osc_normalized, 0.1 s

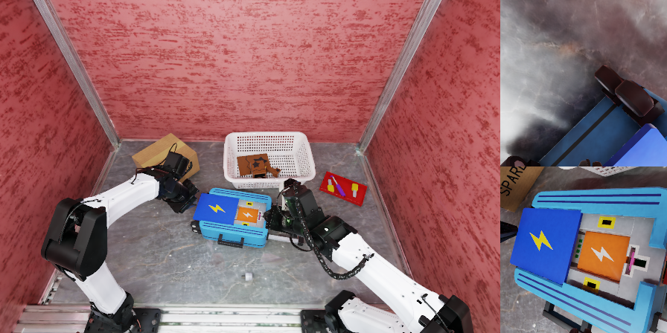R 252 -104 194, 54 52 -67, 11 -83 -55, 0. L 356 143 95, 27 -29 -92, 61 -68 40, 0. Camera -135 -45 882, 64 -1 -77, 1 -100 1

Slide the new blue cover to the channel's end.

[0.000, 0.000, 0.000, 0.000, 0.000, 0.000, 1.00, -0.017, -0.032, -0.001, 0.002, -0.001, -0.025, 1.00]
